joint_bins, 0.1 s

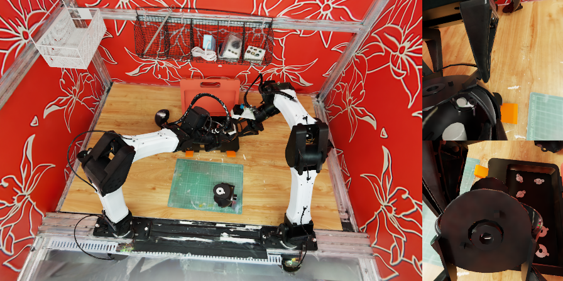R joints 12 125 112 -78 -43 -92, 391 -112 148, -14 67 -73, 98 20 0, 59. L joints -40 103 65 0 23 34, 336 -57 147, 31 -77 -56, -95 -21 -24, 4. Camera -153 -9 897, 54 1 -84, 6 -100 2

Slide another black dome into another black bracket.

128 128 128 128 128 128 126 128 128 128 128 128 128 0
